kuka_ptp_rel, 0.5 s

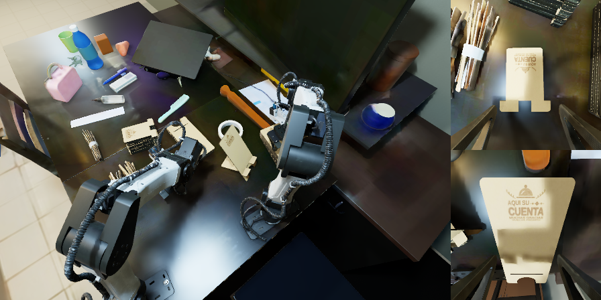R joints -48 85 58 -63 0 -43, 166 -409 79, 0 0 -100, -8 -100 0, 94. L joints -52 106 63 -36 -27 -65, 280 -7 31, 48 14 -87, 27 -96 0, 93. Camera -111 23 767, 45 -29 -85, -53 -85 1

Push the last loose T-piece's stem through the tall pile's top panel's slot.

R: PTP_REL {A1 0.00, A2 -0.01, A3 0.05, A4 0.00, A5 0.00, A6 0.00}
R: GRIP(94.0)
L: PTP_REL {A1 0.02, A2 0.03, A3 -0.04, A4 0.09, A5 0.00, A6 0.03}
L: GRIP(94.0)
